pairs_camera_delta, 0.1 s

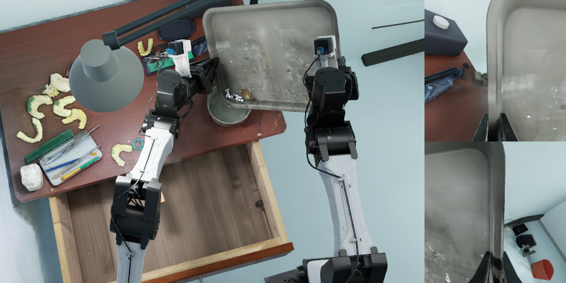R 273 -171 1138, 33 -71 63, 89 1 -45, 14. L 1 -204 1354, 61 -66 43, 69 17 -71, 15. Camera 1354, 0 -30 -95

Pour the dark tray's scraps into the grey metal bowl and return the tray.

R: position x=-14 y=-1 z=-23 rotation rx=+3.8 ry=+5.1 rz=-1.1 grip=-14 | L: position x=+0 y=-8 z=-4 rotation rx=+3.8 ry=+4.8 rz=-1.5 grip=-14
